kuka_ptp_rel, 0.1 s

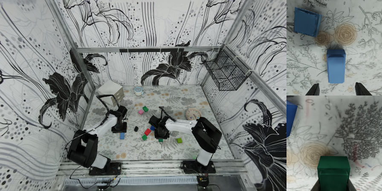R joints 50 104 60 -47 0 50, 195 -76 19, 0 -1 -100, -1 -100 1, 31. L joints -22 85 53 -58 2 -21, 227 219 69, 1 -1 -100, 1 -100 1, 47. Camera -119 54 906, 64 0 -77, -2 -100 -1

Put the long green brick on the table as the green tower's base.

R: PTP_REL {A1 -0.30, A2 -0.40, A3 0.31, A4 -0.40, A5 -0.09, A6 0.07}
R: GRIP(47.7)
L: PTP_REL {A1 -1.46, A2 0.76, A3 1.85, A4 -1.04, A5 0.02, A6 -1.18}
L: GRIP(46.8)
